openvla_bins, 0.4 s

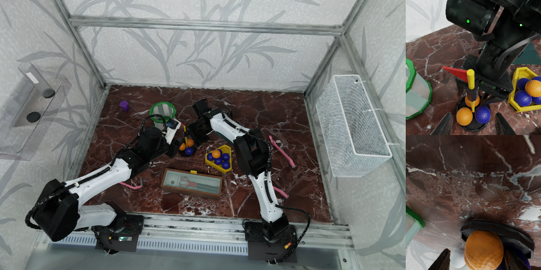R -60 27 1071, -52 45 72, 53 84 -14, 53. L -102 10 923, 53 -33 78, 79 53 -31, 44. Camera 972, 0 -51 -86

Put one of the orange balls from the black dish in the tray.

128 127 130 129 129 129 150 128 128 128 128 128 128 122
